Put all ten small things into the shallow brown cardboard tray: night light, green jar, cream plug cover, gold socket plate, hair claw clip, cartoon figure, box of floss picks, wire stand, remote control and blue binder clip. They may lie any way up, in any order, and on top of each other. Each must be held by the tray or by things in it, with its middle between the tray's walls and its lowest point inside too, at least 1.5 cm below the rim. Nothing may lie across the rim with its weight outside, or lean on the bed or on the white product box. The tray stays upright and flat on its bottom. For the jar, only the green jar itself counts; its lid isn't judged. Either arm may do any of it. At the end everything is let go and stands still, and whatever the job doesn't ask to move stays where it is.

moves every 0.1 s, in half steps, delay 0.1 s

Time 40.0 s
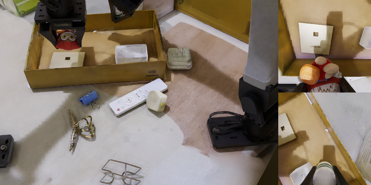C550 R481620419456588519541501591029 L455617386498600500600502509049

R496498500
hold
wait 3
R494508506502500504500 L502500504
R487516511506500506500 L503500508502500498500
R487536511506500506500 L509510521504500496500
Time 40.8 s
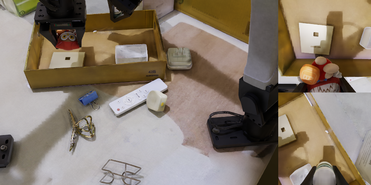C550 R480620420454587521541500591029 L455617386497600500600503509049

R494554504 L514518529506500494500
R502570494 L514540529506500494500
R507574488 L512556525506502494500
R507566486496500498500 L507562514504502496500
R507558488 L507558510502504498500
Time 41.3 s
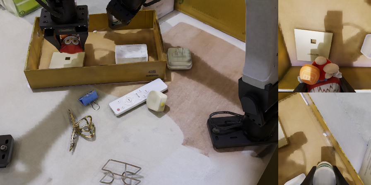C550 R479630421453586522541499591029 L456626389498600501599501511049

R509552487 L507546508
R511548487496500498500 L506540506502504498500
R513544485494500496500 L504530504
R513540485494500496500 L504524502500504500500
R515534483494500496500 L504518502
